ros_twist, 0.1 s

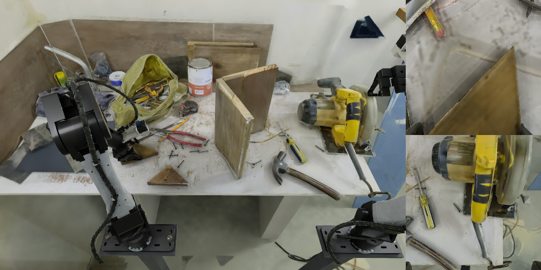R 275 -354 313, 48 1 -88, 1 -100 0, 93. L 306 370 19, 21 -52 -83, -94 -34 -2, 70. Camera -215 119 724, 64 2 -77, 1 -100 -1

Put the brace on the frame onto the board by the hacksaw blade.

right_twist: {linear: {x: 0.000, y: 0.000, z: 0.000}, angular: {x: 0.00, y: 0.00, z: 0.00}}
right_gripper: {position: 0.093}
left_twist: {linear: {x: -0.006, y: 0.000, z: -0.006}, angular: {x: 0.00, y: 0.00, z: 0.00}}
left_gripper: {position: 0.029}
